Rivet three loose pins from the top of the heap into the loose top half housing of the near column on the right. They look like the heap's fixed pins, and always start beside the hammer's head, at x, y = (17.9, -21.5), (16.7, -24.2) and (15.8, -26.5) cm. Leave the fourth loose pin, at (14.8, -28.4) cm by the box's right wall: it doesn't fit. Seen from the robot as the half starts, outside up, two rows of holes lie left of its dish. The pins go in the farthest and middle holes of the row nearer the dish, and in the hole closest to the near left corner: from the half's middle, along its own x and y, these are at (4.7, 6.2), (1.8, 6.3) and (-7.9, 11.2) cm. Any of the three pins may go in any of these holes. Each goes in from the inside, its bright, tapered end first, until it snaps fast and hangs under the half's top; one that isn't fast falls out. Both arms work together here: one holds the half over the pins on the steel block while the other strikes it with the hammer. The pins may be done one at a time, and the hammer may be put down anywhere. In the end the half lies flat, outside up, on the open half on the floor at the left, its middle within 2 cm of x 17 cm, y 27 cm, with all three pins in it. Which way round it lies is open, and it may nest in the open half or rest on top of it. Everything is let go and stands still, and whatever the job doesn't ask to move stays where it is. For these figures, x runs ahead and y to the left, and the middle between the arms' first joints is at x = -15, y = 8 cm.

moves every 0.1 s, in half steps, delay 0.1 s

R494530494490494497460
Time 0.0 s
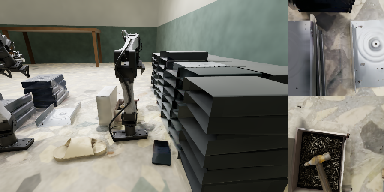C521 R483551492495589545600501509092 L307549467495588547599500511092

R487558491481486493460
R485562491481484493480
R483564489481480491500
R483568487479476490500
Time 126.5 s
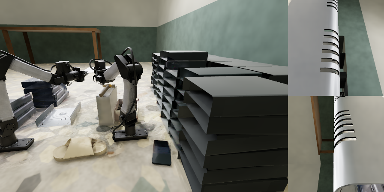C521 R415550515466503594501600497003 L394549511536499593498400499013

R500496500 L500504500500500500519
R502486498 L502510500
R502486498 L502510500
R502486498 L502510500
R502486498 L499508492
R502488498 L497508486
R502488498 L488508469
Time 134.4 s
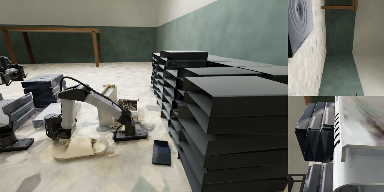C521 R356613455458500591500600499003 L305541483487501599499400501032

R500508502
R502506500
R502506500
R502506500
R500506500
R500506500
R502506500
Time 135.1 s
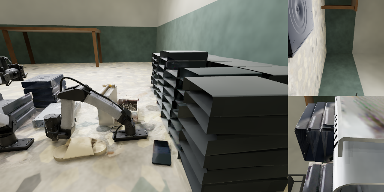C521 R356613455458500591500600500003 L305541483487501599499400501032

R502506500
R502506500
R502504500
R502504500
R502506500
R502504500
R502504500
R502504502
R502504500
R502504500
R502504500
R502504500
R502504500500500498518
R502504500500500498518
R502500500500500502512
R502498502498500506500
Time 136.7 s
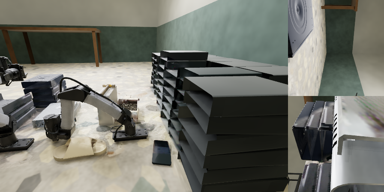C521 R356614455457501590504600501019 L305541483487501599499400501032

R502498502496500506500
R502498502496500506500
R502498498496500506500
R502498494498500506500
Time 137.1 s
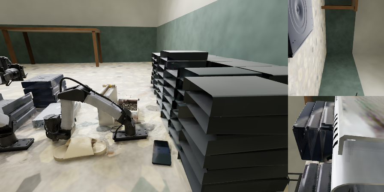C521 R356614455458501591504600501019 L305541483487501599499400501032

R505498484
R504498474
R507498463
R511498457
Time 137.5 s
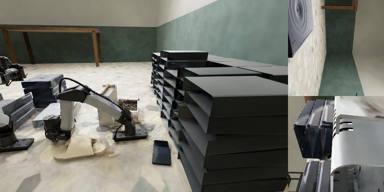C521 R356614451456500590503600501019 L305541483487501599499400501032

R513494459
R513492461
R512476467
R510462469
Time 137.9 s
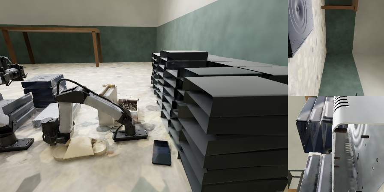C521 R357614445456500590502600501019 L305541483487501599499400501032

R508434473
R504408476498504506500
R505374482497504512500
R507350487495506518500
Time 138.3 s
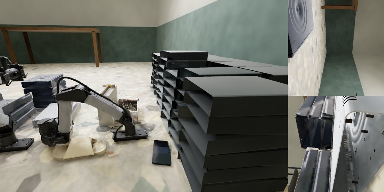C521 R358609440455503589511599503019 L305541483487501599499400501032

R508374495496506520500
R506414500496506520500
R506452504495504514500
R506462504497504512500
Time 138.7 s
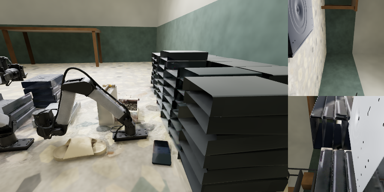C521 R358599439456502590508600502019 L305541483487501599499400501032

R506458504495504514500
R504456504495504516500
R504460504495504514500
R502470502497502512500
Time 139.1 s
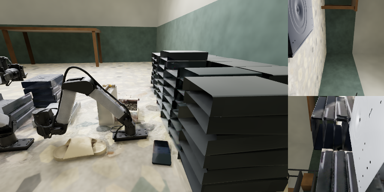C521 R358595439457501590505600501019 L305541483487501599499400501032

R500486502498502506500
R500496502
hold
hold
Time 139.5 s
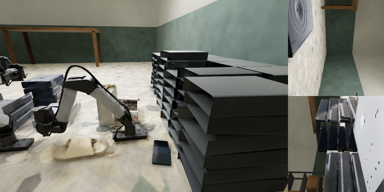C521 R358594439458501591503600500019 L305541483487501599499400501032

hold
hold
hold
hold
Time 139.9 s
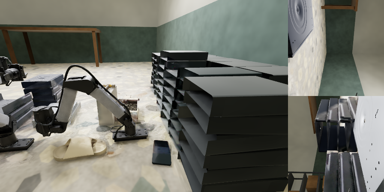C521 R358594439458501591502600500019 L305541483487501599499400501032

hold
hold
hold
hold
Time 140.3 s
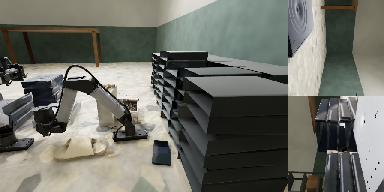C521 R358594439458501591502600500019 L305541483487501599499400501032

hold
hold
hold
hold
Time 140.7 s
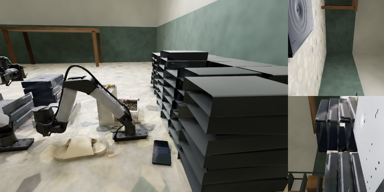C521 R358594439458501591502600500019 L305541483487501599499400501032

done
